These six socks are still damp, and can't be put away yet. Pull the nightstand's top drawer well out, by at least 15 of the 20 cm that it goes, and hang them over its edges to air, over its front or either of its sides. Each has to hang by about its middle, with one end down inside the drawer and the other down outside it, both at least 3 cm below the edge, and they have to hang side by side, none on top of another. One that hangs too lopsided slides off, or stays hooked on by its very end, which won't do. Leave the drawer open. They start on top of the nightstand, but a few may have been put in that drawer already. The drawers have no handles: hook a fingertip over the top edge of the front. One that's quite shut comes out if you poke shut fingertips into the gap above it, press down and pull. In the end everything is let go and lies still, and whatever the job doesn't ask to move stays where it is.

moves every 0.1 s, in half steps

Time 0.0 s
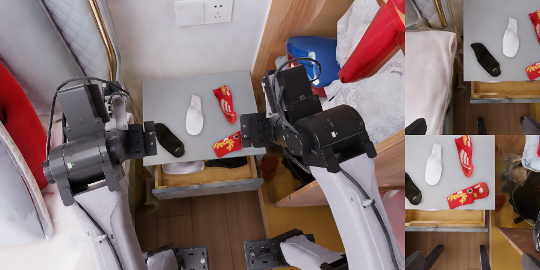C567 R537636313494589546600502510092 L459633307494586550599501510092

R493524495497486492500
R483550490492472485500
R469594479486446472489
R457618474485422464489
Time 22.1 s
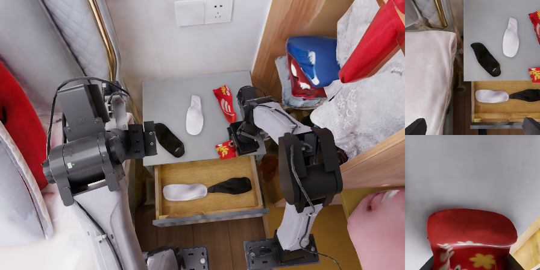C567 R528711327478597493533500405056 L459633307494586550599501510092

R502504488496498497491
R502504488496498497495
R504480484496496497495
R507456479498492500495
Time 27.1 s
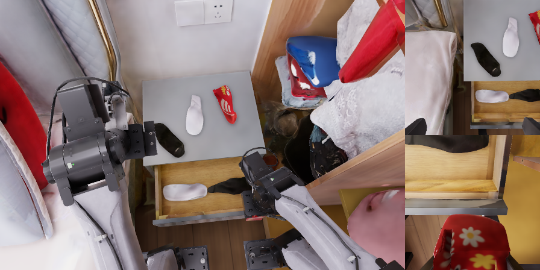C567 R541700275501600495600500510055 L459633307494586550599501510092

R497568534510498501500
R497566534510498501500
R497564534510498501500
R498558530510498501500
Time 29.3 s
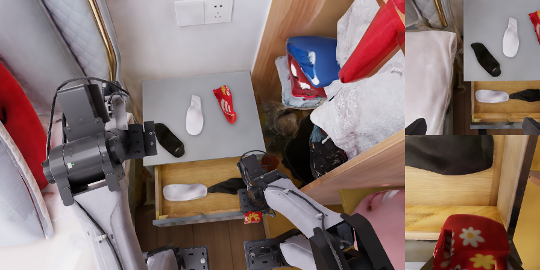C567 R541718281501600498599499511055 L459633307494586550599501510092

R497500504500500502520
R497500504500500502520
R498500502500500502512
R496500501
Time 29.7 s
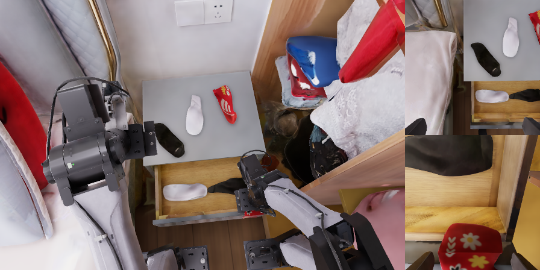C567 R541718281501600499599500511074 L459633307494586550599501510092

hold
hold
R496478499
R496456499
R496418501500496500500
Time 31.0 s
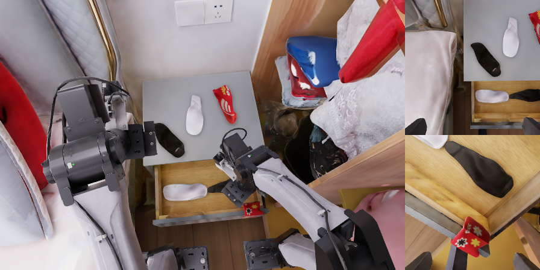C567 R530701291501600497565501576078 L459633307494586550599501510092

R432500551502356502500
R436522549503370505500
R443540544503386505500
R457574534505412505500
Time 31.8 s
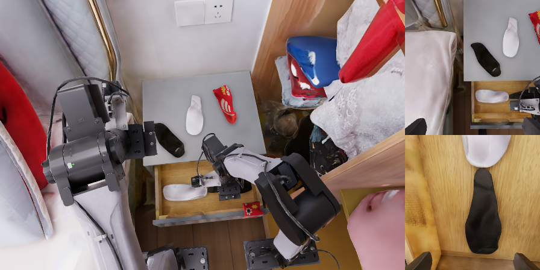C567 R521725298504600494489506599078 L459633307494586550599501510092

R480564515509492507500
R479530517509494507500
R484514510507496505500
R492506501
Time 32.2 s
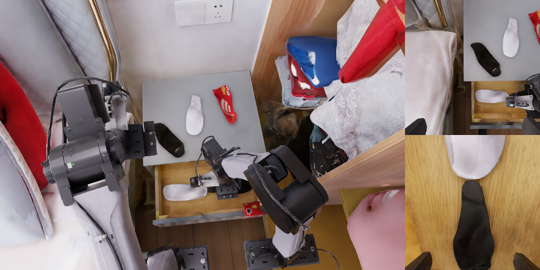C567 R518730301500600499487501599078 L459633307494586550599501510092

R497504493
R499504490
R499504490
R499504490
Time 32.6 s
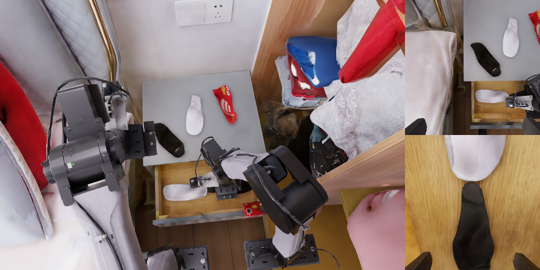C567 R518730300500600499487501599078 L459633307494586550599501510092

R499502494
R501502496
hold
hold
R502512498
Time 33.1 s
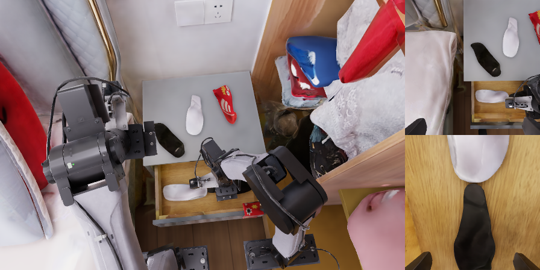C567 R518730300500600499486501599078 L459633307494586550599501510092

R504524499
R504544501
R503556505500498502500
R501552510
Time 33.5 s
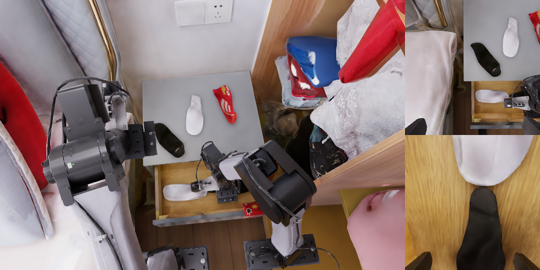C567 R519736298502600496486504599078 L459633307494586550599501510092

R496540514505498505500
R494526515505500505500
R494520515505502505500
R496512512
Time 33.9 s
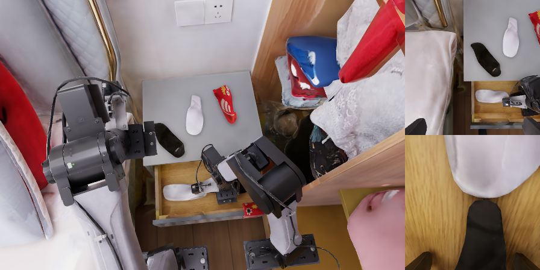C567 R519742298502600497484503599078 L459633307494586550599501510092

R497506510
R497506510504502503495
R497506510504502503495
R499506508502502502491
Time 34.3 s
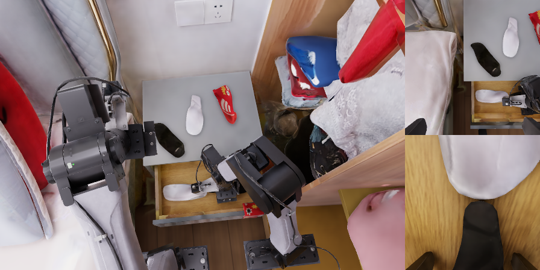C567 R519742299501600498484502599073 L459633307494586550599501510092

R499504506502502502491
R500504502500502502491
R502504498498502502491
R503504496498500502491
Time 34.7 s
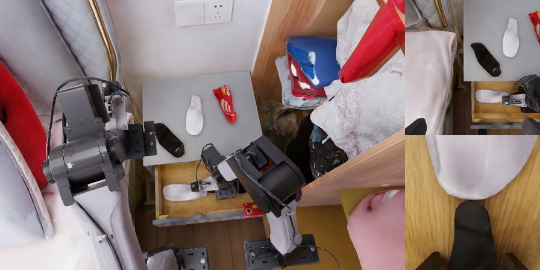C567 R519743301501600500485500599060 L459633307494586550599501510092

R503504494496500499491
R501502494496500499491
R501502494496500499491
R503502494496500499491
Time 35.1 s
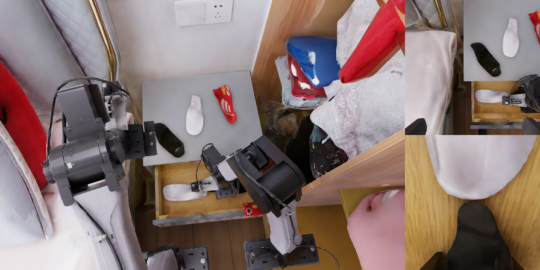C567 R519743301501600500485500599055 L459633307494586550599501510092

R503502494496500499495
R503482494496500499495
R503462494496500499495
R503422494496500499506
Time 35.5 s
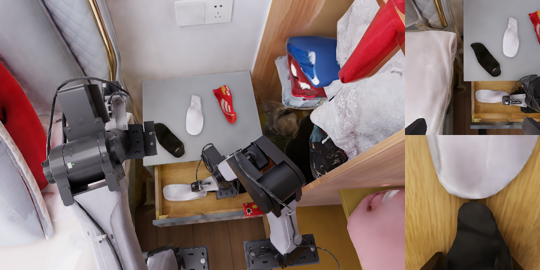C567 R519742300501600499485501599055 L459633307494586550599501510092

R501384494
R498354502
R495346503
R504348499
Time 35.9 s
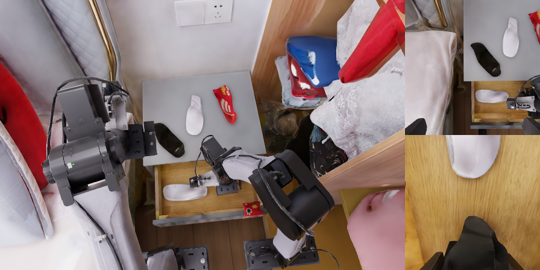C567 R518724302500600501484499599055 L459633307494586550599501510092

R513350492494500497500
R526346488492502497500
R532342486492500497500
R546348488494500497500
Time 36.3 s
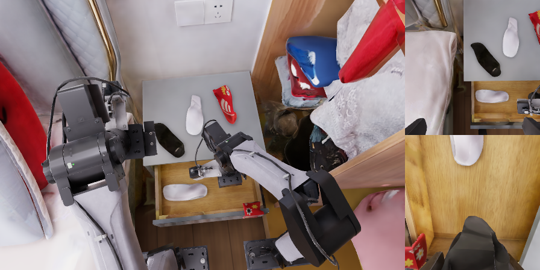C567 R520704304500600502486498599055 L459633307494586550599501510092

R559358486494500497500
R586388490492500497500
R608412493494500497500
R625452500
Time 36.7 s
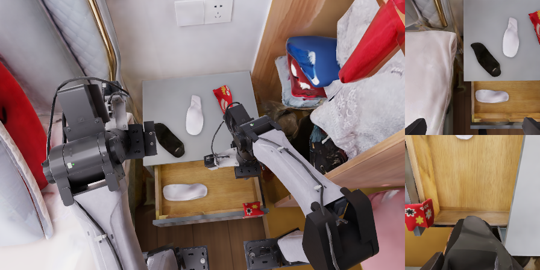C567 R533691306501600499491501600055 L459633307494586550599501510092

R629476504498496502500
R603506503500492502500
R576530495500488502500
R527550496504486503500
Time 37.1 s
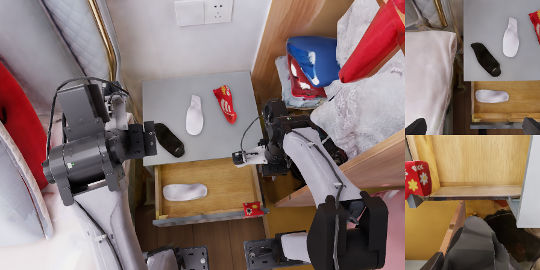C567 R551695306501600495494505600055 L459633307494586550599501510092

R497562504508488503500
R482574510508492503500
R474580512510494503500
R469576518512496504500
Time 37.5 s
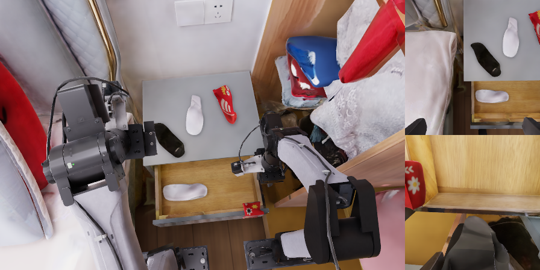C567 R550709304502600493490507599055 L459633307494586550599501510092

R467570520512498504500
R468558524514502504500
R469552522514504504500
R471540520512504504500
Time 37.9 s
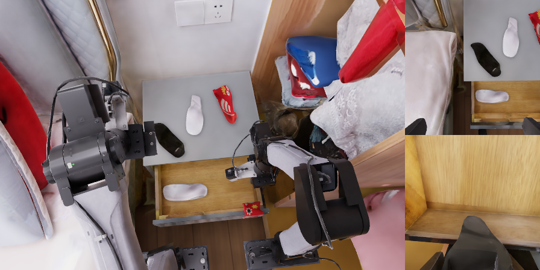C567 R547721304502600494487506599055 L459633307494586550599501510092

R473532516510504503500
R480514515510506503500
R486500512508506503500
R488492510506506503500
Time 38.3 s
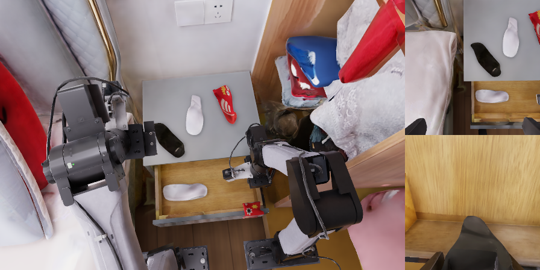C567 R545725305501600497488504599055 L459633307494586550599501510092

R491490507504504503500
R491490505
R491490505
R491492505
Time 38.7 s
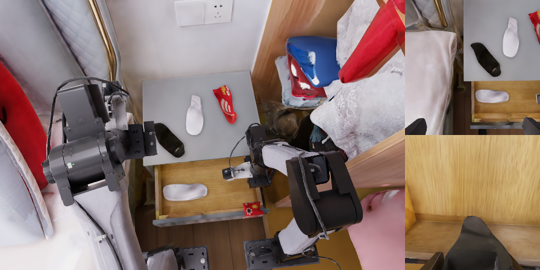C567 R545725306501600497489503599055 L459633307494586550599501510092

R491492505
R493492505
R495492505
R497492506
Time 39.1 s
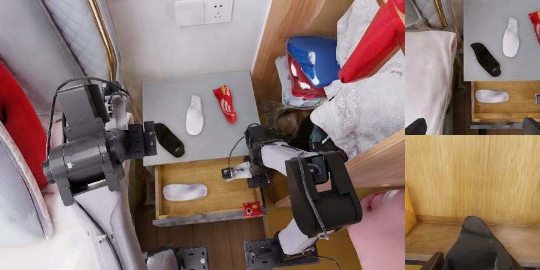C567 R544725305501600497489503599055 L459633307494586550599501510092

R497492506
R497492506
R497492504
R500496502
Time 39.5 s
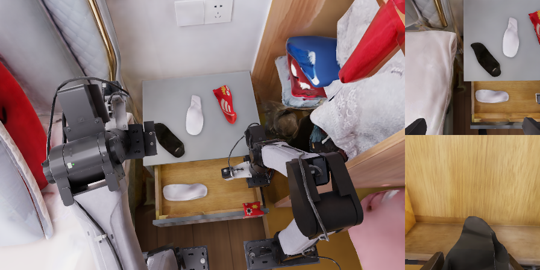C567 R544724306500600498489502599055 L459633307494586550599501510092

hold
hold
hold
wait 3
R502500498500500500520
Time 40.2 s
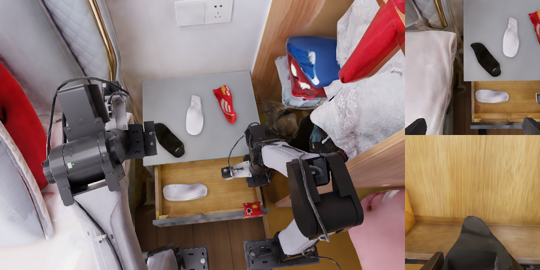C567 R544724306500600498489502599059 L459633307494586550599501510092

R502500498500500500520
R500500498500500500512
hold
hold
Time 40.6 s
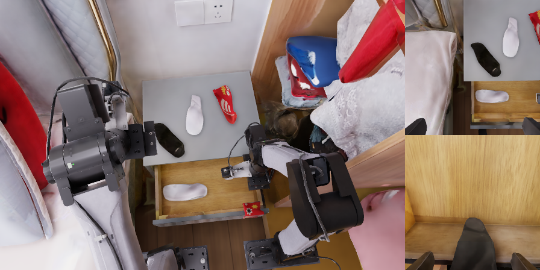C567 R544724306500600498489502599074 L459633307494586550599501510092

hold
R502478498
R500456498
R500416500
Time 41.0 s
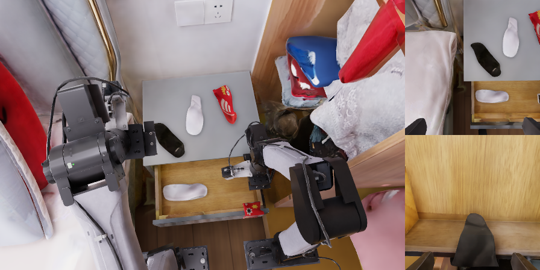C567 R544720306500600499489501599074 L459633307494586550599501510092

R500386502
R496386512498510500500
R493400517494520499500
R481440548492542501500
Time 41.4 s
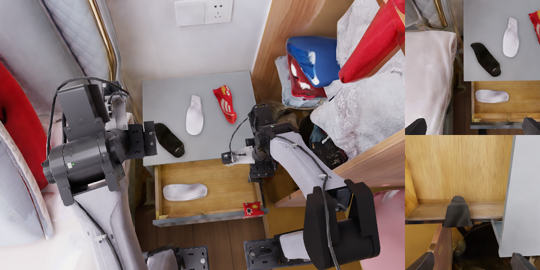C567 R542700313498600506494494600074 L459633307494586550599501510092

R469468576492562501500
R456500613493580505500
R449518632497594508500
R447524644501602510506
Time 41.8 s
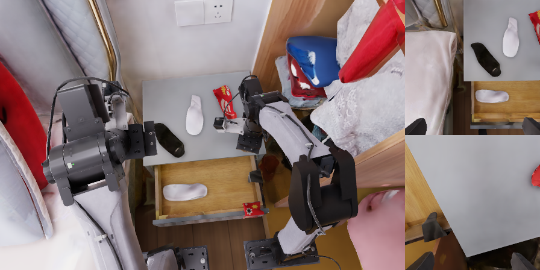C567 R536697333498600507529494596075 L459633307494586550599501510092

R444522650504606513506
R444524654504608515505
R442526653502608516500
R448530638500602516500
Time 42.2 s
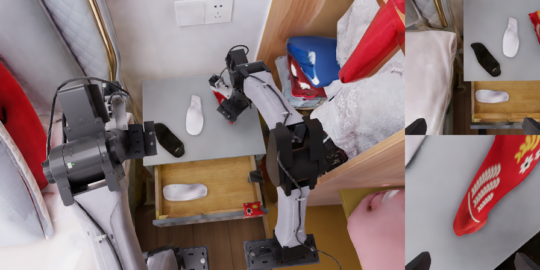C567 R527696361495599516571492570081 L459633307494586550599501510092

R452534620498594516500
R467536578492574513500
R477538547491556509500
R490540513487536504500
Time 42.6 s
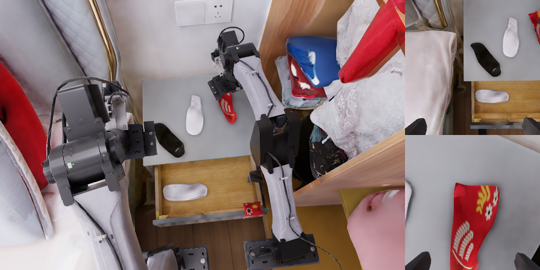C567 R522696376494598520591497542081 L459633307494586550599501510092

R494538499488522500500
R495540495490512499500
R494540499494508499500
R494540501496506497500
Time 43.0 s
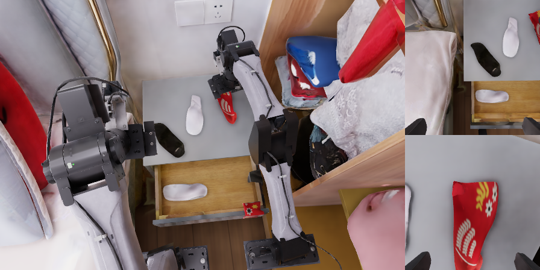C567 R522696375494598518593499536081 L459633307494586550599501510092

R493540503
R493540503
R500536502
R503524505
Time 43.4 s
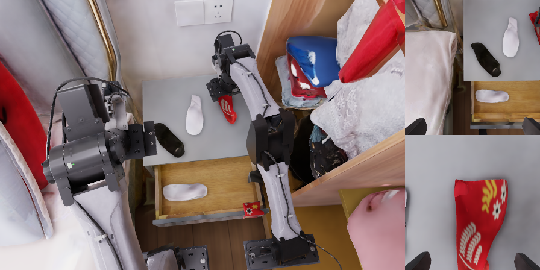C567 R520700374495599515594500535081 L459633307494586550599501510092

R503506508
R503494510
R503492508
R503494507
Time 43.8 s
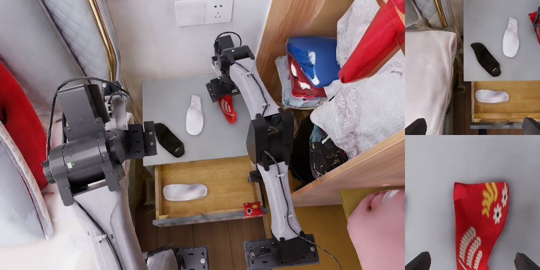C567 R520702374495599515594500535081 L459633307494586550599501510092

R504494503
R504494501
R504494501
R504494501
R504494501
R504494501
R502494500
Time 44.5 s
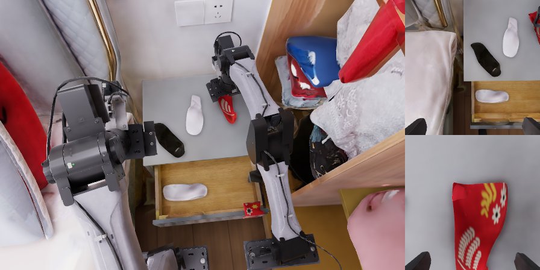C567 R520702375495599516594499535081 L459633307494586550599501510092

R500494500
R500496500
R500494500
R500496500
R500496500
R502506500498500500500
R502518502
R506540503494502499500
R506562503490502499500
R506570503490502499500
R503570505492502499500
R503552507
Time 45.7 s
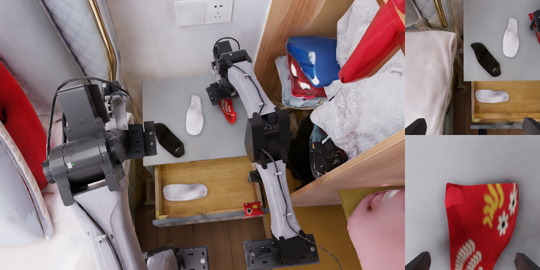C567 R521709374496599512594499535081 L459633307494586550599501510092

R503542507
R506540503
R506538499
R506530499496502499495
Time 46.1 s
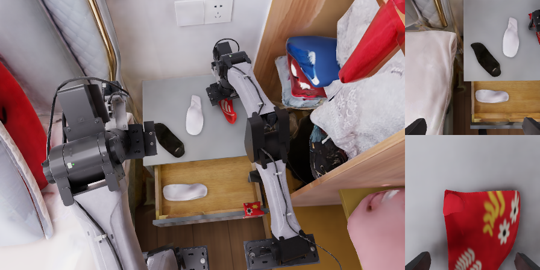C567 R520710375496599514594499535080 L459633307494586550599501510092

R507530497496502499495
R507530495496502499491
R507530495496502499491
R506520499496502499491
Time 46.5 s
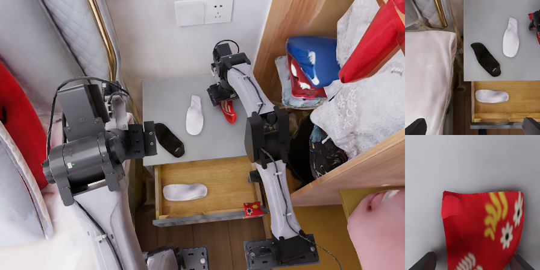C567 R520712375495599513594500535069 L459633307494586550599501510092

R508518499496502499491
R508518497496502499491
R508518497496502499491
R505518497496500497491
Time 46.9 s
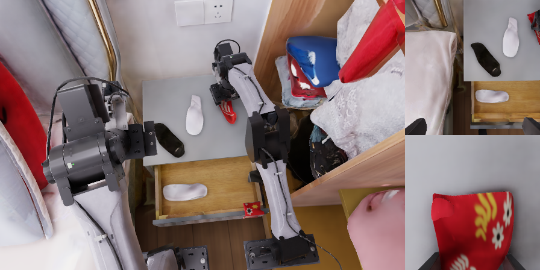C567 R521712376495599513594500534057 L459633307494586550599501510092

R503518494496500497491
R501518494496500497491
R501518494496500497495
R501496490498500500495
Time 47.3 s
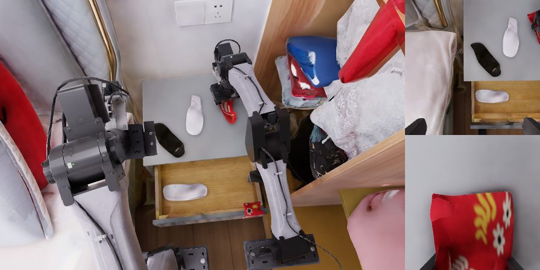C567 R521712376495599514594500534055 L459633307494586550599501510092

R502474484498502500495
R501432476502502500506
R500388470504502501500
R499358453506504503500
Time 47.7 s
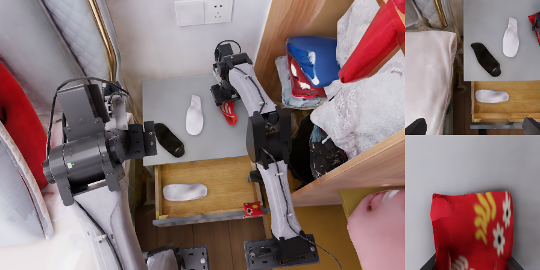C567 R522710373496599512594500533055 L459633307494586550599501510092

R496328445511504506500
R492332414511506506500
R490356389509506505500
R484400358504508503500
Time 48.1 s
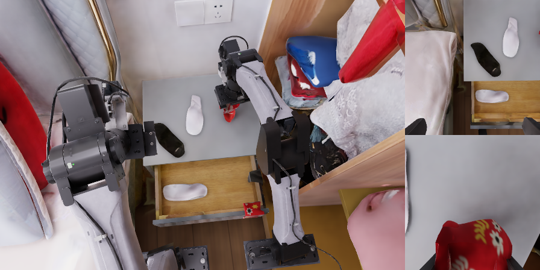C567 R524694359497599510596500529055 L459633307494586550599501510092

R475432349504508503500
R474450345505510505500
R475452349507512505500
R479452353509514505500
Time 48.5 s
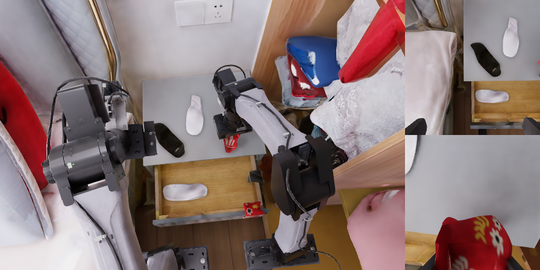C567 R523692330500600503597499526055 L459633307494586550599501510092

R479454353509514505500
R481460348507514505500
R484466342505516505500
R486470340503518505500
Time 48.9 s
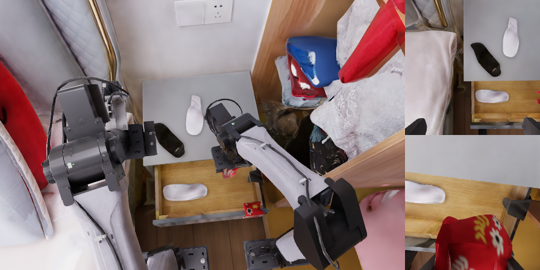C567 R521691304501600502598499522055 L459633307494586550599501510092

R489474337501518504500
R494480346498518502500
R501488351494520501500
R507504384494520499500
